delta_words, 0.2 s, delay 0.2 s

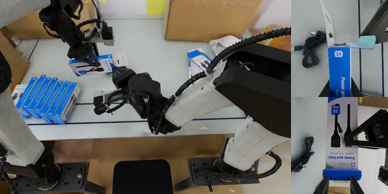R -89 407 363, -56 12 82, -16 -99 4, 32. L -162 400 410, 42 91 -2, 4 -4 -100, 22. Camera 554, 2 83 55, 100 -2 0

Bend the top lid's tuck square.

R left 2 up 1 ccw 1 close 1 L right 0 tipaway 0 close 3
